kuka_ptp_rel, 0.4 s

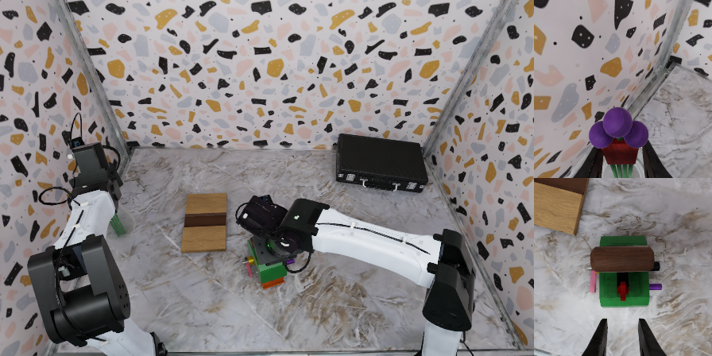R joints 63 108 97 -61 16 42, 245 48 160, 38 12 -92, 30 -96 0, 28. L joints 20 93 68 -9 -17 -8, 426 520 200, 64 55 -53, 63 -77 -3, 36. Camera -136 88 848, 66 -4 -75, -2 -100 3

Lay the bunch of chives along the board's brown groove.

R: GRIP(28.6)
L: PTP_REL {A1 0.00, A2 0.00, A3 0.00, A4 -0.01, A5 -0.13, A6 0.00}
L: GRIP(27.7)
